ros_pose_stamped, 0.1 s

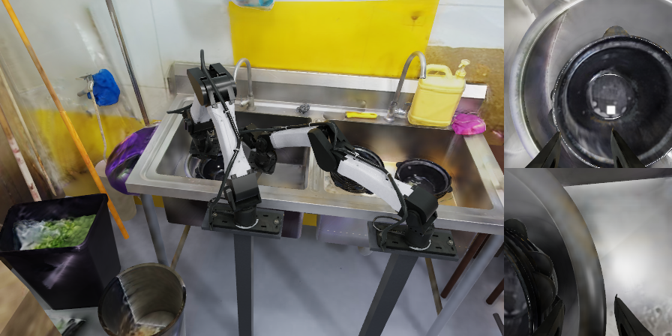R 391 240 112, 42 12 -90, 0 -99 -13, 46. L 361 433 175, 40 -1 -92, 0 -100 1, 46. Camera -698 103 1085, 74 12 -66, 15 -99 0
right_pose: {position: {x: 0.3908, y: 0.2403, z: 0.1115}, orientation: {x: -0.975, y: 0.015, z: -0.213, w: 0.064}}
right_gripper: {position: 0.0464}
left_pose: {position: {x: 0.3610, y: 0.4331, z: 0.1750}, orientation: {x: 0.979, y: 0.001, z: 0.206, w: 0.007}}
left_gripper: {position: 0.0465}

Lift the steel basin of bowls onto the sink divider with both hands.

right_pose: {position: {x: 0.3906, y: 0.2373, z: 0.0953}, orientation: {x: -0.977, y: 0.012, z: -0.207, w: 0.056}}
right_gripper: {position: 0.0456}
left_pose: {position: {x: 0.3610, y: 0.4332, z: 0.1751}, orientation: {x: 0.979, y: 0.000, z: 0.205, w: 0.007}}
left_gripper: {position: 0.0458}
